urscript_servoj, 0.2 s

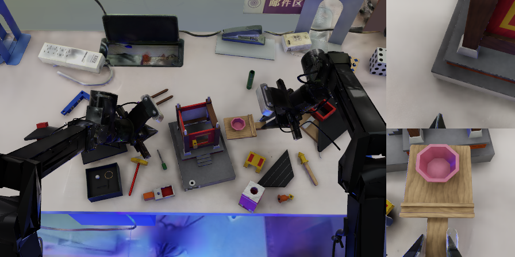R joints 3 140 124 -79 -41 -97, 452 -177 67, -10 65 -75, 99 13 -2, 17. L joints -13 116 72 -9 31 38, 449 110 33, 35 -62 -70, -87 -49 0, 0. Camera 0 -2 862, 48 1 -88, -1 -100 -1
servoj([0.0562, 2.4420, 2.1572, -1.3714, -0.7115, -1.6963]) # right
rq_move(205) # right
servoj([-0.2214, 2.0330, 1.2575, -0.1656, 0.5440, 0.6688]) # left
rq_move(255) # left

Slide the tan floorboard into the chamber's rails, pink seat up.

servoj([0.0562, 2.4420, 2.1582, -1.3720, -0.7117, -1.6963]) # right
rq_move(250) # right
servoj([-0.2338, 2.0642, 1.2784, -0.1562, 0.5489, 0.6637]) # left
